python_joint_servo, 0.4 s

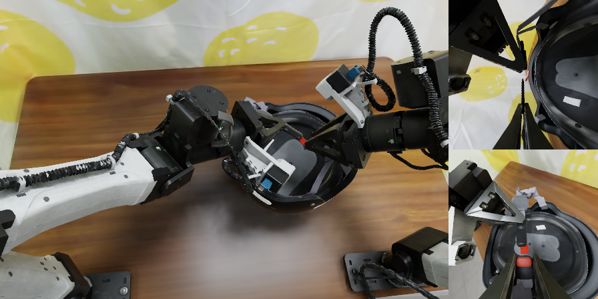R joints 21 57 48 -44 -32 -9, 209 -136 191, 28 68 -68, 71 -62 -33, 27. L joints -52 88 45 25 17 87, 244 -76 188, 34 -89 -30, -23 23 -95, 5. Camera -31 60 674, 43 -7 -90, -8 -100 4
right.servo_j([0.363, 0.999, 0.838, -0.774, -0.565, -0.158])
right.gripper.move(0.027)
left.servo_j([-0.904, 1.541, 0.782, 0.444, 0.294, 1.526])
left.gripper.move(0.005)

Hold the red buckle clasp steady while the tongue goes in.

right.servo_j([0.362, 0.999, 0.833, -0.761, -0.582, -0.161])
right.gripper.move(0.000)
left.servo_j([-0.907, 1.545, 0.784, 0.440, 0.295, 1.502])
left.gripper.move(0.000)
